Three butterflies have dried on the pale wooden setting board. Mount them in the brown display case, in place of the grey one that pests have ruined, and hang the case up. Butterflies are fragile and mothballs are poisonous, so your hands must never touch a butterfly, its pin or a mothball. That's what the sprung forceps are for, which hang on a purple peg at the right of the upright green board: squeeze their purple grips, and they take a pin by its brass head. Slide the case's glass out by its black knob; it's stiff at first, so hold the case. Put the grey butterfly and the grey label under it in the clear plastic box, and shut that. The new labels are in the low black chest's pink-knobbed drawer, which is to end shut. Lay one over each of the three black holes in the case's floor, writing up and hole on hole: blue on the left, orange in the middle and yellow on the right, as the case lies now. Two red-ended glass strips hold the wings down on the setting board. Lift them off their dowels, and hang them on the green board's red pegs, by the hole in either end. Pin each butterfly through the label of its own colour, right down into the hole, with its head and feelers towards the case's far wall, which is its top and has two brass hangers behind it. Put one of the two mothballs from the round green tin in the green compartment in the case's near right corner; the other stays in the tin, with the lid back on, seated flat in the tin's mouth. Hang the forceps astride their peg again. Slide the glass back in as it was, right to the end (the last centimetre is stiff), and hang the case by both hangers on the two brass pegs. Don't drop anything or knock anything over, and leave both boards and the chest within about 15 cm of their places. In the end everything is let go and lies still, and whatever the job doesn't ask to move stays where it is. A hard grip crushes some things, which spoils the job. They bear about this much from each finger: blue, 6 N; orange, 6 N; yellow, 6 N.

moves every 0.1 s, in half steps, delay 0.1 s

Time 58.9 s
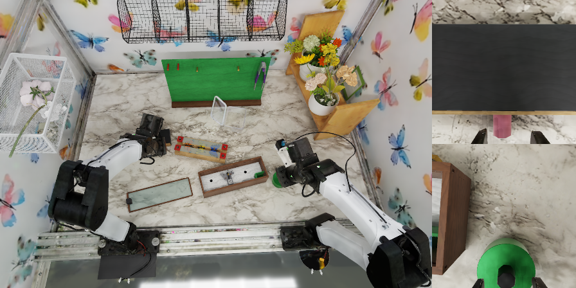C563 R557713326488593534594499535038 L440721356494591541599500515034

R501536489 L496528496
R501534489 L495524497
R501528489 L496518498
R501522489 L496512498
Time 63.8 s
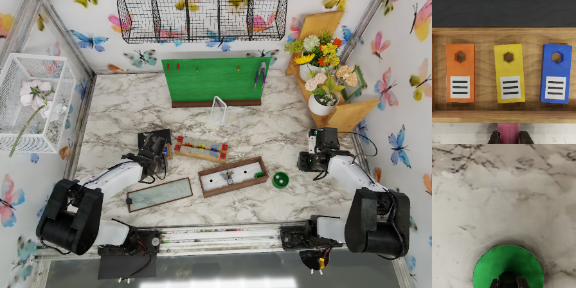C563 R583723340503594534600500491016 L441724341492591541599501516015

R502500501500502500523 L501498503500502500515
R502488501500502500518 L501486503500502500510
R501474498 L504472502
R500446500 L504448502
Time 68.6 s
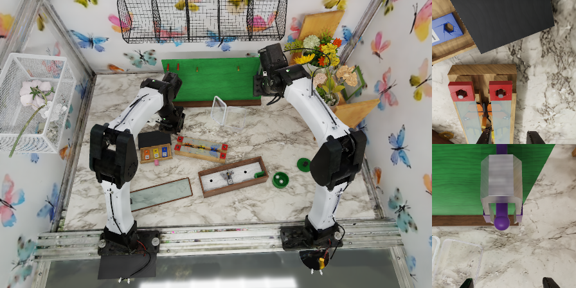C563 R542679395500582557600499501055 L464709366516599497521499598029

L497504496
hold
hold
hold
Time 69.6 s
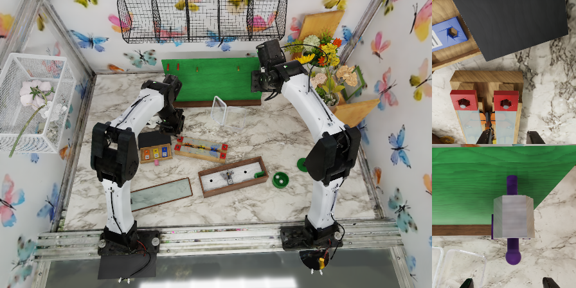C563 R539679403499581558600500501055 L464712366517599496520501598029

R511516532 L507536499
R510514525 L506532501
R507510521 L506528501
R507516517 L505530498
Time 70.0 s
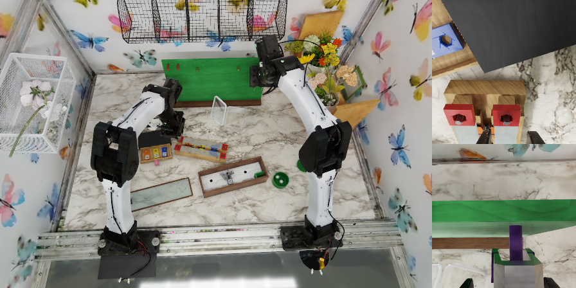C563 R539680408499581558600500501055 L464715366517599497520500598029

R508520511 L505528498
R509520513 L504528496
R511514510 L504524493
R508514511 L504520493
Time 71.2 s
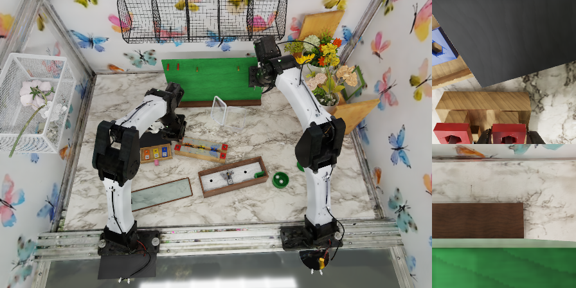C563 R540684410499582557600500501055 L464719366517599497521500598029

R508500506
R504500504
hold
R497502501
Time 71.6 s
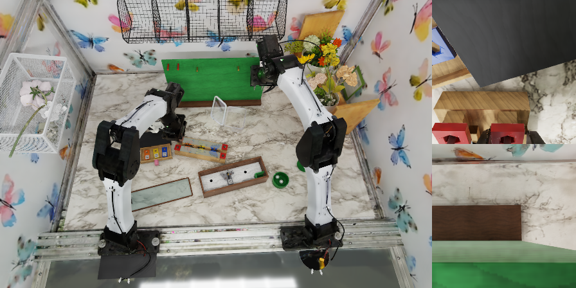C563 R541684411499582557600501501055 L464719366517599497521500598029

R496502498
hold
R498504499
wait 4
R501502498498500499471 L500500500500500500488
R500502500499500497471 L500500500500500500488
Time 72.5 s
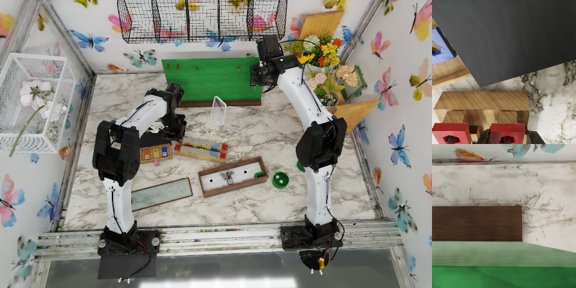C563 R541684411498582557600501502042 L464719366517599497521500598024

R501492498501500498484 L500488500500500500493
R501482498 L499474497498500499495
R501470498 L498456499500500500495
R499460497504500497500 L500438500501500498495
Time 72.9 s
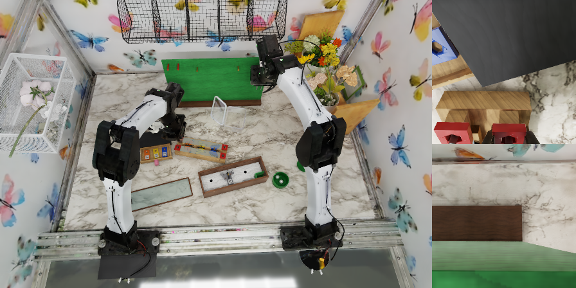C563 R541683412498582557600501502028 L464717365516599496521501598022

R500456491505500498500 L499418502503500499505
R501460485506500496500 L496404500
R502468465 L493394505518504500500
R502468447 L491392509532510503500
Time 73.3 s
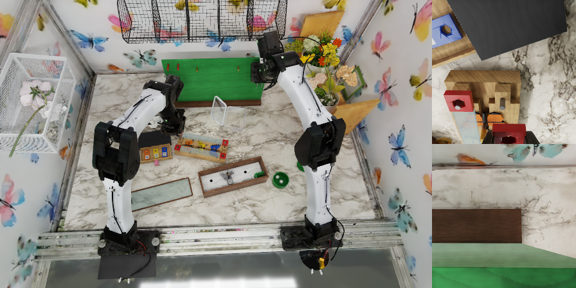C563 R541684410500583556600499502028 L465707367516599499521498598022

R500462433507500499500 L486400515544516506500
R499444435513500502500 L483404525552520508500
R498444436514502503500 L483418534557524511500
R498448441513504504500 L486430542558524513500
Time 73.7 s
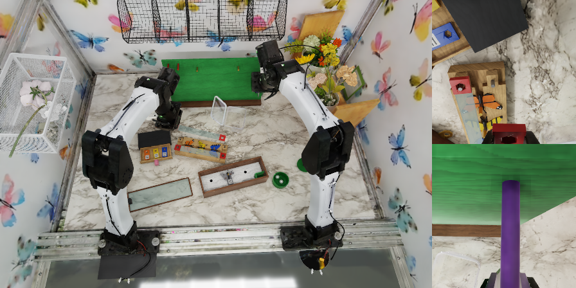C563 R541684400500584554600498503028 L462698369513598514527483595022

R494452432510506503500 L486432546560526514500
R488454422504508502500 L488428550562526515500
R490456439504508500500 L494434544550522512500
R485462432503514499500 L496434543547520510500
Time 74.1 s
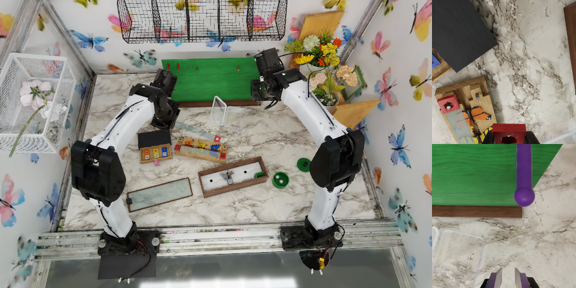C563 R538681390500584554600498503028 L459694373507594534539466585022

R485472423501518498500 L497434541546518512500
R480480405497522496500 L496436536546520512500
R488476425499518497500 L498438530538516508500
R492474427503520499500 L499432533540516509500
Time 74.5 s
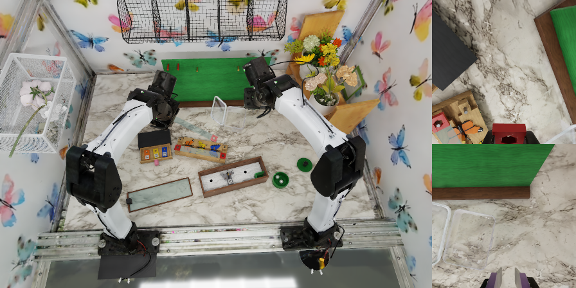C563 R532682380504586551600497499028 L458692375505590543547460579022

R494476423505524498500 L499432533542516510500
R491480411504526497500 L496432530545518513500
R488476425505520498500 L500432527539514511500
R492476427507522499500 L500426531542514510500
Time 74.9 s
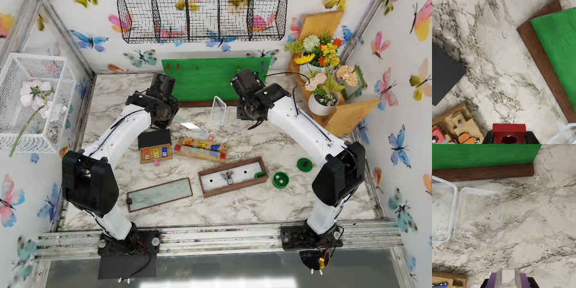C563 R526682369507586550600496493028 L457690377503585552554455571022

R496480424509524500500 L499424533544516511500
R495484412510526498500 L496426531546516514500
R495480426509520500500 L499428529541514512500
R497480429509522500500 L501424530543514513500
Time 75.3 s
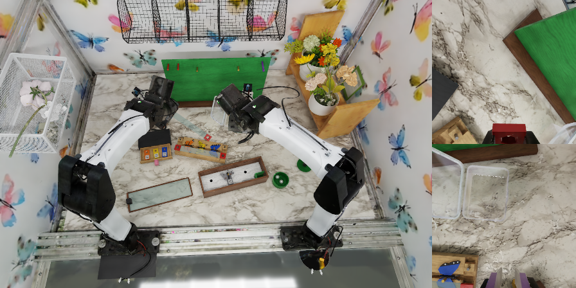C563 R520683357511586550599496486028 L456687379501579562562451561022

R502482429511522501500 L503422530544516515500
R499486417512524499500 L500422527546516516500
R503484428512518499500 L501422525541514512500
R503484432513518500500 L500420527542514514500
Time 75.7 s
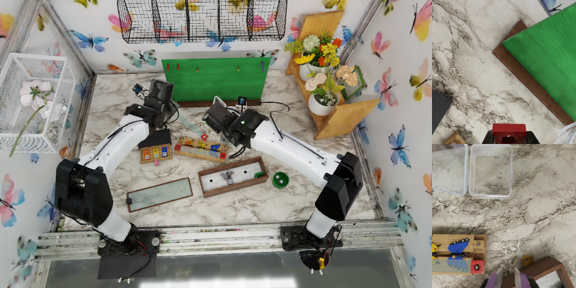C563 R515685347513585551598497481028 L456686380500573568569450553022

R505488431515520501500 L500418527544514515500
R501490422515520501500 L501418525546516519500
R505486437513516502500 L503420521540512513500
R508496444513518502500 L503414521545514518500
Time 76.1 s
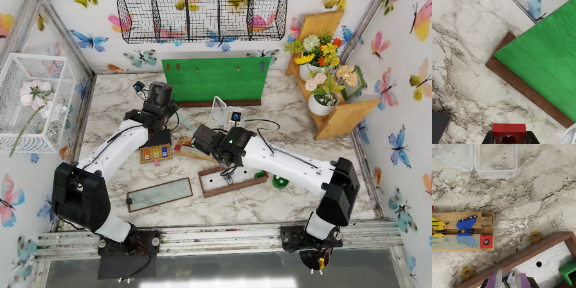C563 R510686336513584553597500477028 L455684382499566575576452543022

R511508447513520500500 L502410523548516524500
R515508456513516497500 L502416519543516521500
R513526464510512494500 L504410520547516526500
R520542483508514493500 L504406520550518530500
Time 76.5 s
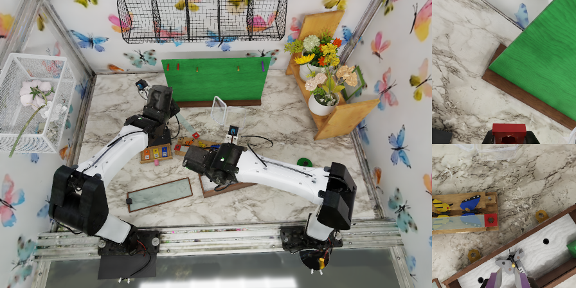C563 R508691328514583554596503471028 L455682383498557582586459531022

R522536496507512490500 L504412515545514522500
R516530499506508492500 L503410517545516527500
R513520502509504496500 L503410517547516530500
R515512501509502496500 L506412514550518538500
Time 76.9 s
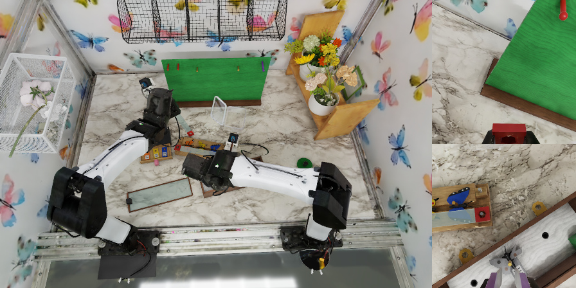C563 R508697328517583553595501467028 L455681384497548588593470520022

R518504500508502493500 L507412513551518541500
R515494501508500493500 L509406518552518544500
R515490501508500493500 L507404521554516545500
R518490500508500493500 L505408530549512536500
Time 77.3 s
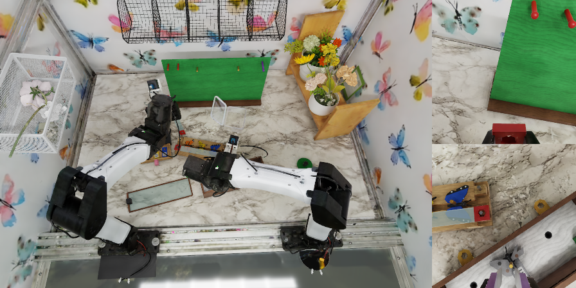C563 R508698328516583553594502467028 L456679385497537593599487508022

R518490500508500493500 L504416536542510528500
R518492500506502492500 L504430538535506520500
R516492499504502496500 L504438533530506515500
R512492499 L503434526530504508500
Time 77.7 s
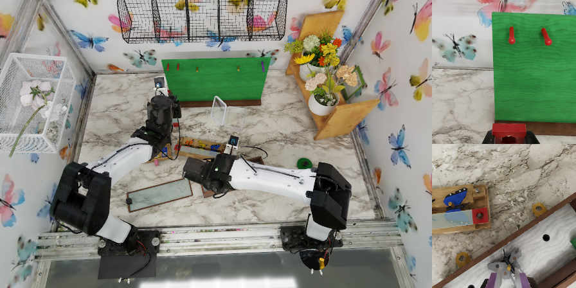C563 R509698328519581556594500467028 L457678389498529596600501502022

R510494498 L500428527529502501500
R505492498 L499426529526502497500
R503492499 L500430531524502496500
R500494500 L502430532524502496500
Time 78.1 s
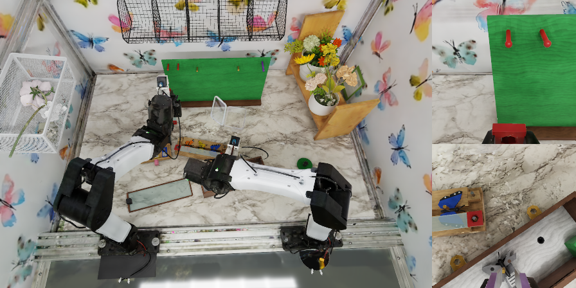C563 R510698328520580556594499467028 L456677391497527596600503502022

R498496499 L503430526522504496500
L504432520522504496500
L504432515522504496500
L504432513522504496500
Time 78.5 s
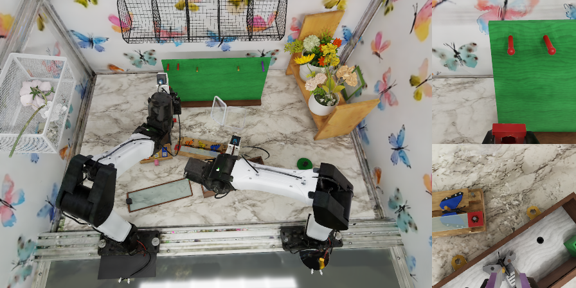C563 R510697328520580556594500467028 L456677393497527596600503502022

L504432513522504496500
L504434513522504496500
L504438511521502495500
L504452506516502495500
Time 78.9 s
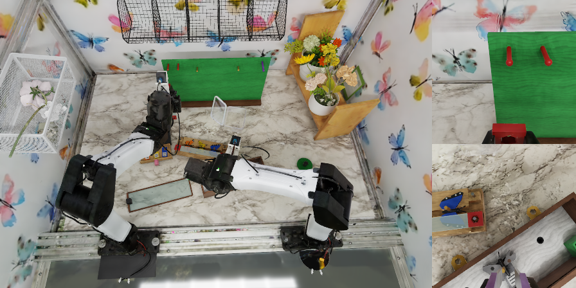C563 R510697328520580556594500467028 L456673394498522598600502502022

L501468503511500496500
L500480500505500498500
L499488497
L499492497
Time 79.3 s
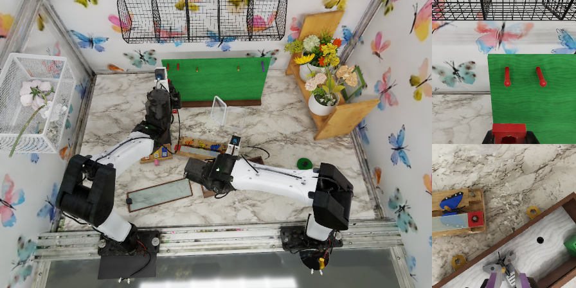C563 R510697328520580556594500467028 L457670395499518598600501501022

L499494497
L499494497
L499494497
L499496497
hold
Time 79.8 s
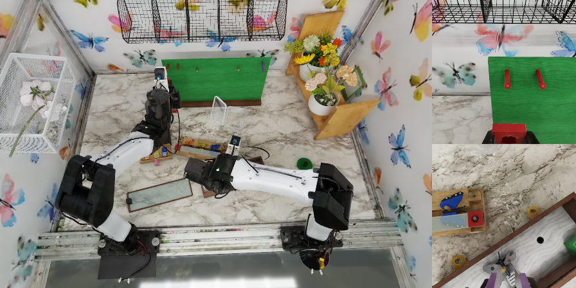C563 R510697328520580556594500467028 L457669395499517599600501501022

hold
L500504500
L500506500
L500504500
L500504500
L500504500
hold
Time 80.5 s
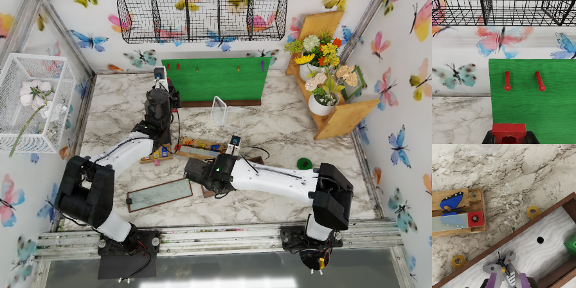C563 R510697328520580556594500467028 L457669395499517598600501501022

hold
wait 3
R496506503 L500502509
R494514504 L500502518
R493520505501498503500 L501502530
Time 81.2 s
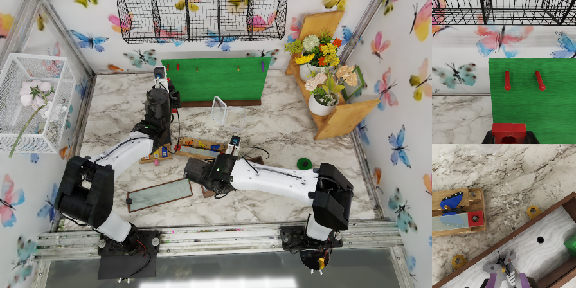C563 R510697328519581556594501467028 L456666396498516599600500502022

R494526504 L500512536
R498526504 L503528530
R501520503 L502538528492500503500
R501514503 L501538525492500503500
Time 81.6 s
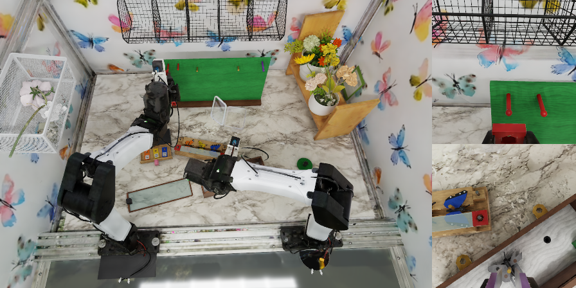C563 R509699328517581557594504467028 L456665400498515599600499502022

R504514500 L502532528494500504500
R506514501 L502530523494500504500
R506514501 L502530523494500504500
R506514501 L502532523494500504500
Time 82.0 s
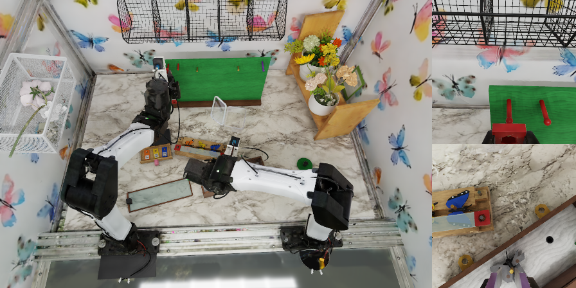C563 R509699328517581557594504467028 L456664403498514599600499502022

R504510500 L502534523494500504500
R504508502 L502536519494500504500
R502506501 L503534513494502504500
R502506501 L502532510494502504500
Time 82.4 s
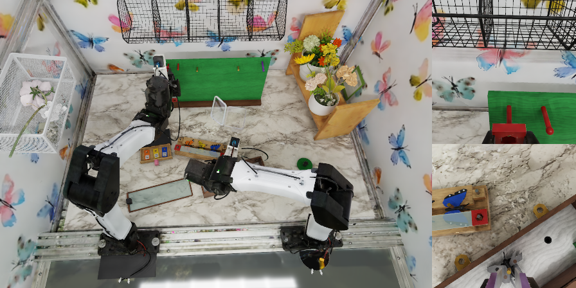C563 R509700328517581557595503468028 L456665404498514599600499503022

R500504500 L503530508494500504500
L503530508494500504500
L503530508494500504500
L502528505494500504500
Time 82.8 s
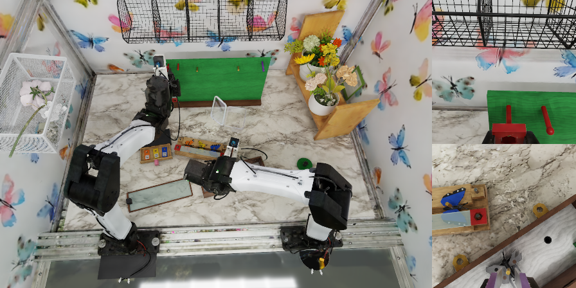C563 R509701328518581556595502468028 L456667405498516599600500502022

L501520503
L500508500
hold
hold
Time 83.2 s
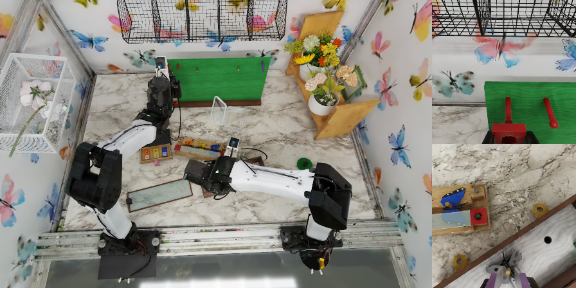C563 R509701328518581556595502468028 L456669405498517598600501502022

R498506499 L501502503
R498512499 L500504504
R498518499502502501500 L502504505
R498522499 L501502507
R498518499 L500498509
R498510499 L498494513
